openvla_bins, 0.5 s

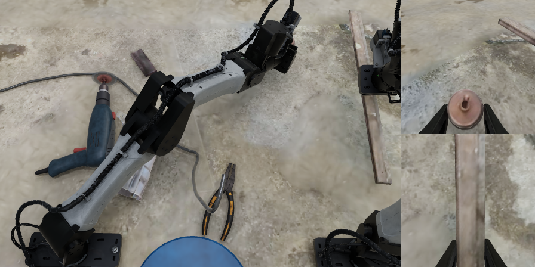R 425 -121 839, 11 3 99, 99 1 -11, 31. L 233 -240 909, 56 -44 70, 79 52 -31, 42. Camera 775, -1 -47 -88

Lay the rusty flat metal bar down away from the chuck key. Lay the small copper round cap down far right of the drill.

127 138 139 123 127 129 0 128 135 139 127 128 128 0
